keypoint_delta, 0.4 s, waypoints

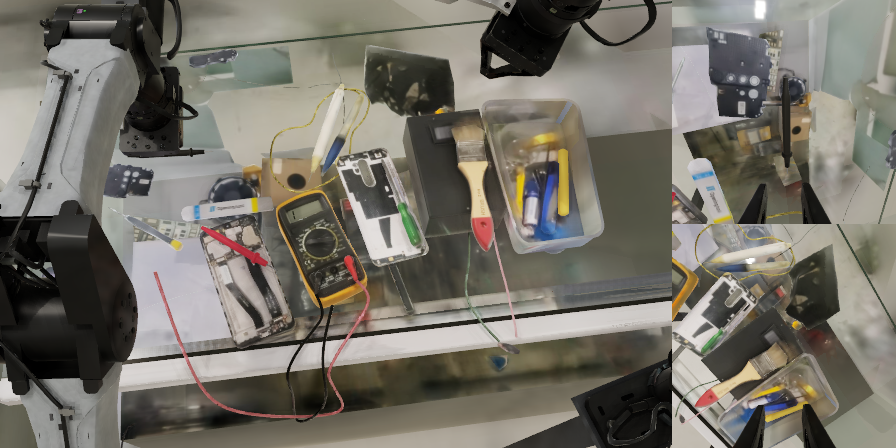R 171 527 445, -22 96 20, 48 -7 87, 28. L -216 665 438, -7 97 22, -5 -22 97, 26. Camera 740, 0 90 43, 100 0 0

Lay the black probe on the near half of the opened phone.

R500500500502499504498500496 L493546510493498499494498509
